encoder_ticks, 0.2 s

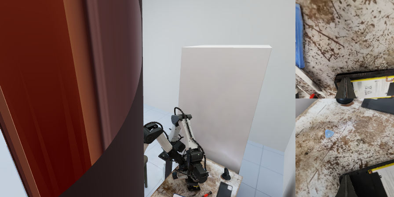R joints 71 114 54 10 27 31, 220 167 23, 62 39 -68, 51 -86 -3, 0. L joints -34 110 69 -49 1 110, 272 41 21, -3 -1 -100, -59 81 0, 2. Camera 530 -649 874, -62 70 -36, 75 66 0
2851,3346,2666,2160,2358,2402,0,1660,3301,2829,1488,2062,3298,2

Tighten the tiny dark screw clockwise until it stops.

2850,3349,2664,2139,2355,2403,0,1662,3301,2820,1503,2051,3312,0
